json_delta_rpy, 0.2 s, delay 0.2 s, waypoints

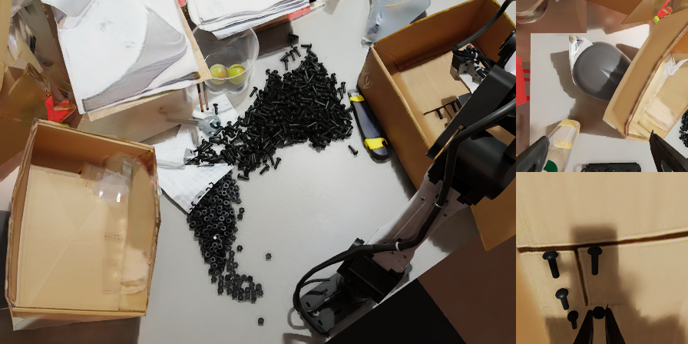R 120 -584 40, 5 -1 -100, -24 -97 0, 9. L 269 274 304, 43 -2 -90, -1 -100 2, 92. Camera -14 -18 932, 29 -19 -94, -55 -84 0

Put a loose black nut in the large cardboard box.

{"right": {"position": {"x": -2.0, "y": -0.1, "z": 1.0}, "rotation": {"roll": 0.4, "pitch": -1.0, "yaw": 0.2}, "grip": 0.05}, "left": {"position": {"x": 0.1, "y": 0.0, "z": 0.2}, "rotation": {"roll": 0.0, "pitch": -0.1, "yaw": 0.0}}}
